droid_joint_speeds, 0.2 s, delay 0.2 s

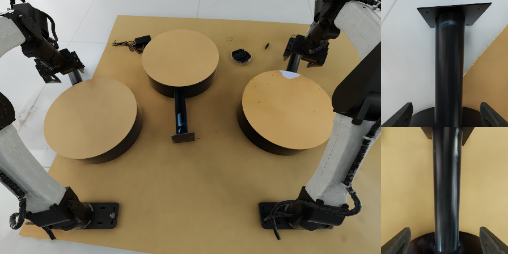R joints -9 136 127 -64 5 14, 520 -411 88, 26 -13 -96, -41 -91 1, 82. L joints 13 124 105 -55 -6 -18, 468 440 85, 24 17 -96, 54 -84 -1, 82. Camera 31 -14 572, 41 1 -91, 0 -100 -1

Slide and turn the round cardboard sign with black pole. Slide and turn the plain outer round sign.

[0.00, -0.02, -0.24, 0.25, -0.01, 0.00, 0.21, 0.00, 0.03, -0.13, 0.18, -0.01, 0.00, 0.21]
